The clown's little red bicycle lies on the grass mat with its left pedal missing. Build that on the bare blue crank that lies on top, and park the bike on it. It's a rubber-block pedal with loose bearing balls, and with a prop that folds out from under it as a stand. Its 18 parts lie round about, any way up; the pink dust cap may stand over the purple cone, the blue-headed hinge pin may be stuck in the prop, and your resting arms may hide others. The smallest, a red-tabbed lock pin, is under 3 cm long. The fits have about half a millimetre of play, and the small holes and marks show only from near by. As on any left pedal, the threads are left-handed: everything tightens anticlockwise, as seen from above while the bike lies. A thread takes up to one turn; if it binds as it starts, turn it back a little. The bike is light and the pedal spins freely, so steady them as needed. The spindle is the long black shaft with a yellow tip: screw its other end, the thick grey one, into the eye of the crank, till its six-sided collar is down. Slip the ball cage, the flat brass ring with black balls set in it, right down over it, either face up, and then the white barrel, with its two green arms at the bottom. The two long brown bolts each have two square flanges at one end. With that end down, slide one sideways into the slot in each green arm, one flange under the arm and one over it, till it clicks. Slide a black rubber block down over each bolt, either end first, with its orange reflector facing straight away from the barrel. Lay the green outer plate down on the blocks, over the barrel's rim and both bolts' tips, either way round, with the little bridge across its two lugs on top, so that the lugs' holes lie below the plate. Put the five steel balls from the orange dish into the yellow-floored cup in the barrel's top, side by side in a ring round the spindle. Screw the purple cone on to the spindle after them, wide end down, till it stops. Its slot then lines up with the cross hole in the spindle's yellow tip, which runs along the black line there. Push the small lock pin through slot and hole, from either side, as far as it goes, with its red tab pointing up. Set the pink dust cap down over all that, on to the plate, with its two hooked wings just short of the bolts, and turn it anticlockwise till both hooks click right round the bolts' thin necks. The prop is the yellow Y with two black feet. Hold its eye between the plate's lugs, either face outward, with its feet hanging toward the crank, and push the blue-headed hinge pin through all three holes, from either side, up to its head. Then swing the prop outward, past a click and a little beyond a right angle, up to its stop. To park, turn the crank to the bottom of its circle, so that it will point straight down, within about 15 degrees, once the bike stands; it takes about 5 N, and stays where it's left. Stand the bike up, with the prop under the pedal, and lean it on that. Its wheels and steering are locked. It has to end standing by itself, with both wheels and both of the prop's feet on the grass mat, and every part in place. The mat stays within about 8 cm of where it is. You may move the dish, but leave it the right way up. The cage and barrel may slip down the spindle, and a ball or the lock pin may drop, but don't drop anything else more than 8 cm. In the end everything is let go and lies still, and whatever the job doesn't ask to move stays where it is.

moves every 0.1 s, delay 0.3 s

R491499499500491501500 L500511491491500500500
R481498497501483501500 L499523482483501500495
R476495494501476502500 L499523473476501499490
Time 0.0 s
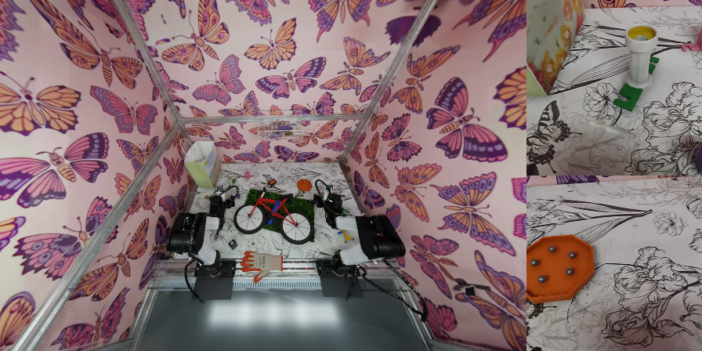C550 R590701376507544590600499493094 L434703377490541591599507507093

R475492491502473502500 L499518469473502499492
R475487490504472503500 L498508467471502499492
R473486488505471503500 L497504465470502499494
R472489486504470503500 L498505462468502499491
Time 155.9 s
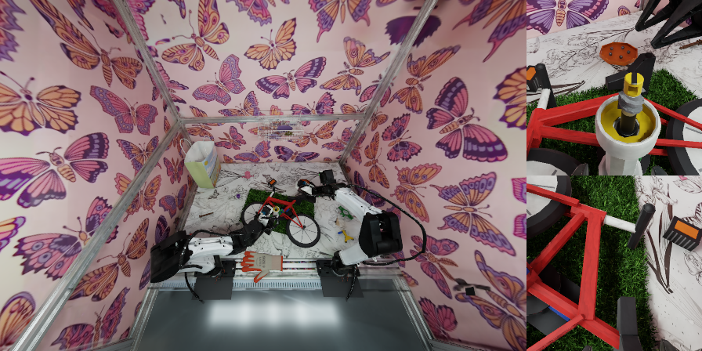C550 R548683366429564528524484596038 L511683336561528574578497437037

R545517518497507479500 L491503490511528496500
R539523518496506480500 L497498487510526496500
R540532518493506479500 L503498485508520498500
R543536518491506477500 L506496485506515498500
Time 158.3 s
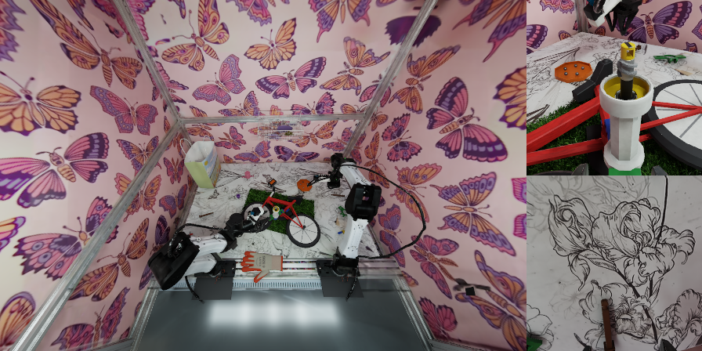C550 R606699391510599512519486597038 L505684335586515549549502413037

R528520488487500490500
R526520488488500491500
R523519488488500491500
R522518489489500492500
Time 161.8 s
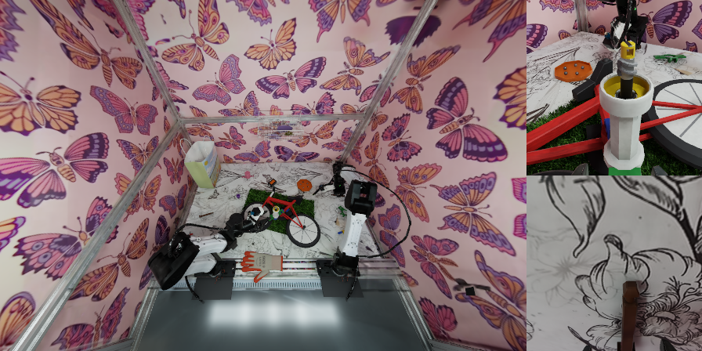C550 R623716385528596493516502599038 L505685335586516549549502413037

R507506505
R506507504
R506503504
R506500504
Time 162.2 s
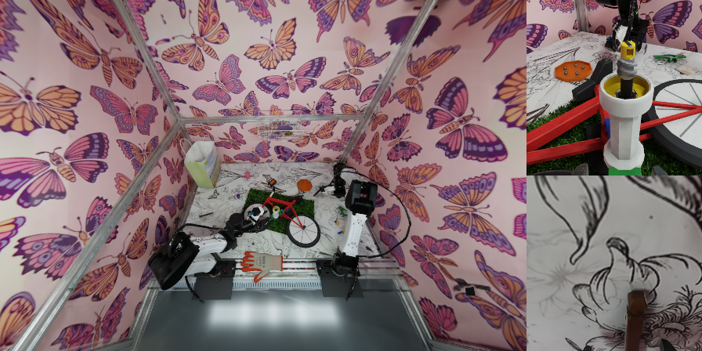C550 R624719385528596493516502599038 L505685335586516549549502413037

R505500503
R505500503
R505500503
R505500503
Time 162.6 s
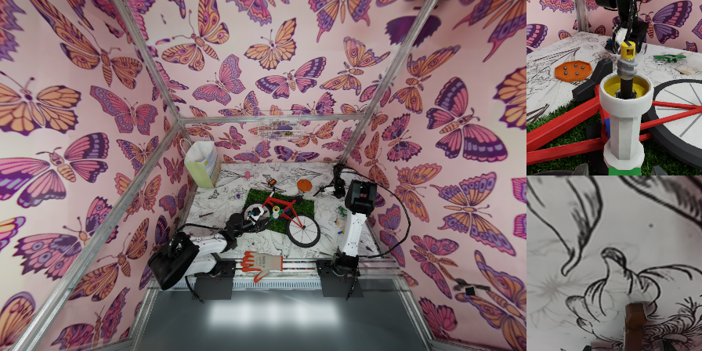C550 R624720385528596493516502599038 L505685335586516549549502413037

R504500502
R502500501
hold
hold
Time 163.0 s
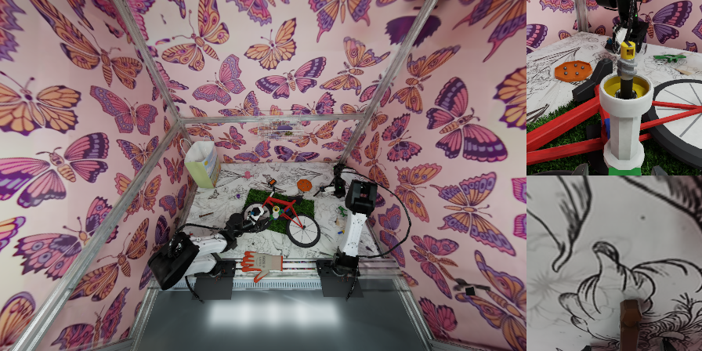C550 R625720386528596494517501599038 L505685335586516549549502413037

hold
R500500500500500500462
R500500500500500500462
R499500501500500500483
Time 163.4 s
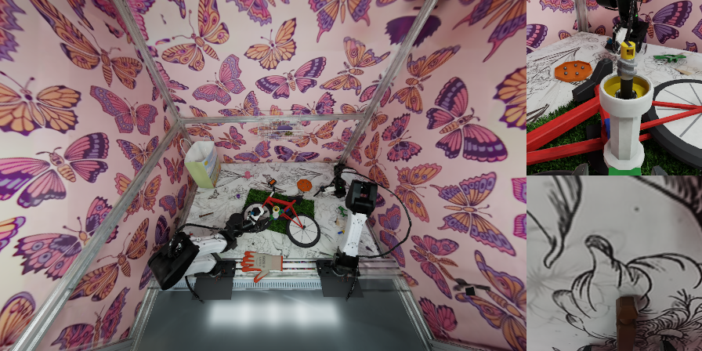C550 R626720386529596495517500599038 L505685335586516549549502413037

R499500500500500500494
R499500501500500500494
R499500501500500500494
hold
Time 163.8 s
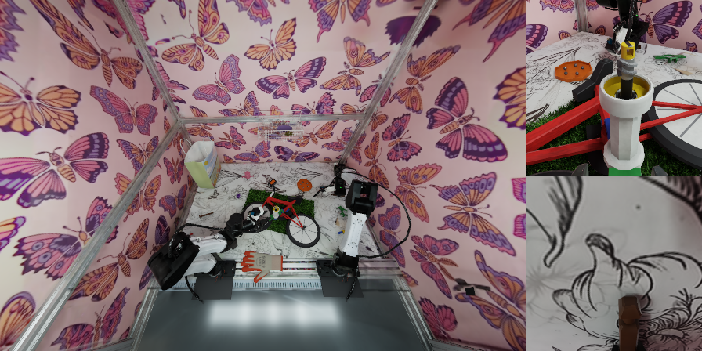C550 R626720386529596495517501599007 L505685335586516549549502413037

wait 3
R497492497499500500494
R495485493498501500494
R486472500504503498494
R478458510511506495494
R461447516519507492494
R449438518524507491494
R449441511525507493494
R456451507524507495494
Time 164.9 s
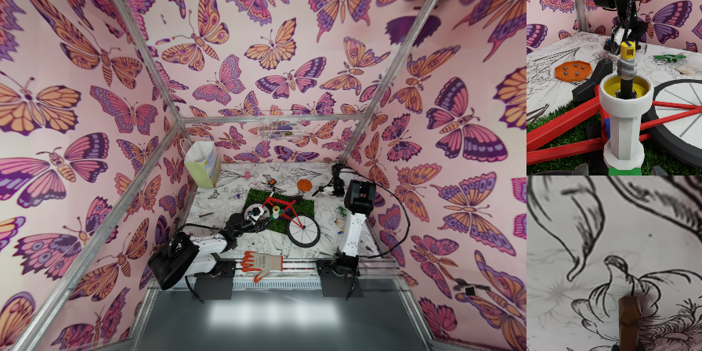C550 R622718386530595494519500598007 L505685335586516549549502413037

R464461502521508496494
R479470502517508497494
R477468502518507498494
R472465500520507500494
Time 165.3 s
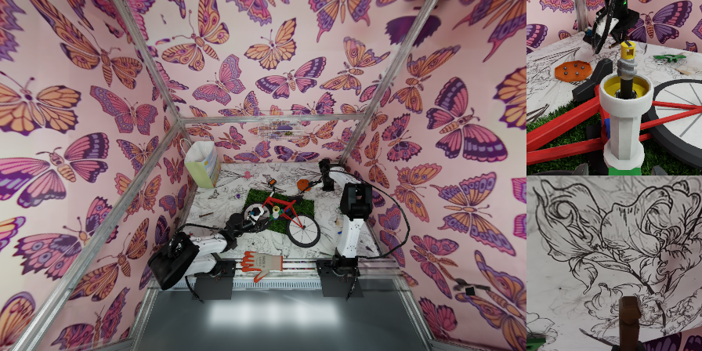C550 R603706388536593511519482597007 L505685335586516549549502413037

R464461498522506500494
R471463501520505501494
R473465499521505502494
R472467496521506503494
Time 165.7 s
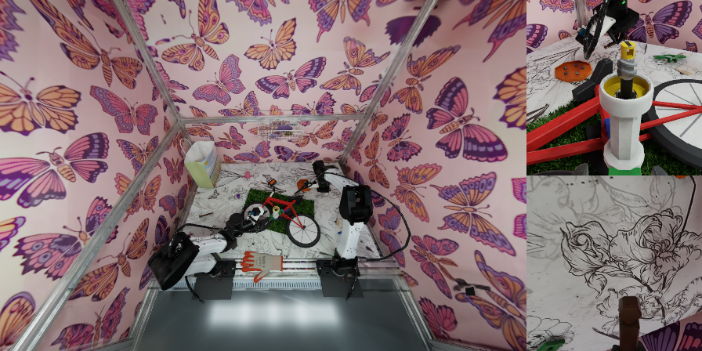C550 R595702386539590518522472593007 L505685335586516549549502413037

R468465492522506503494
R472466497520505503494
R473465495522505505494
R474467492522506507494
